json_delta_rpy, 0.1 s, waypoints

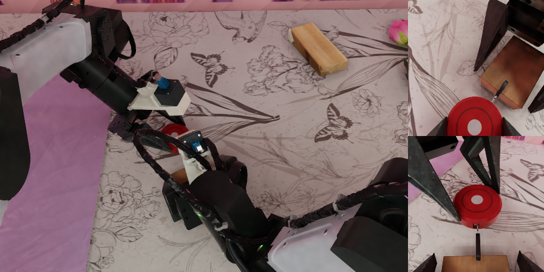R 340 56 44, 79 43 -43, 47 -88 0, 77. L 394 87 66, -28 -68 -68, -92 39 -1, 50. Camera -3 -1 703, 53 5 -85, 2 -100 -4

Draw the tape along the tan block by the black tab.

{"right": {"position": {"x": 10.2, "y": 5.4, "z": 14.6}, "rotation": {"roll": 1.3, "pitch": -2.3, "yaw": -0.5}, "grip": 0.83}, "left": {"position": {"x": -0.1, "y": 0.9, "z": -0.8}, "rotation": {"roll": 0.5, "pitch": 0.0, "yaw": 0.0}, "grip": 0.10}}
